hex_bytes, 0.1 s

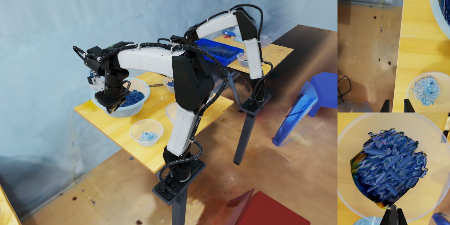R 76 589 1047, -12 99 9, 50 -2 86, 7. L -209 484 626, -25 95 19, 60 0 80, 16. Camera 676, 0 62 78, 100 0 0

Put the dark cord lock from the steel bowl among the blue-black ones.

80D80A85D800800800FFF800800800800800800D82
